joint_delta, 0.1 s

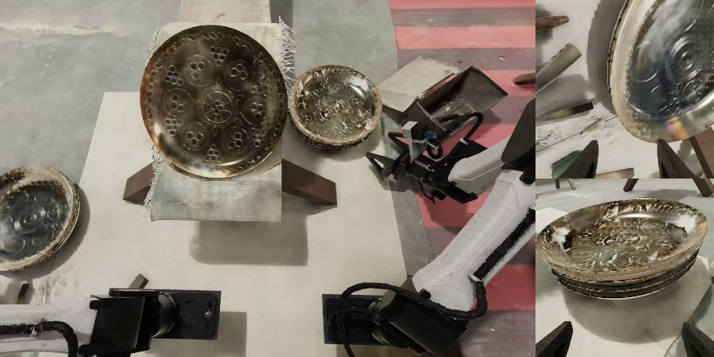R joints -35 148 60 29 -71 -51, 404 -286 51, 68 68 -28, 68 -72 -10, 94. L joints 89 136 98 -59 18 11, 62 606 107, 31 -14 -94, 93 -16 34, 51. Camera 58 1 699, 36 2 -93, 2 -100 -1

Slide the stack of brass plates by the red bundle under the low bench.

R502559542577428489500 L533562547552554514499
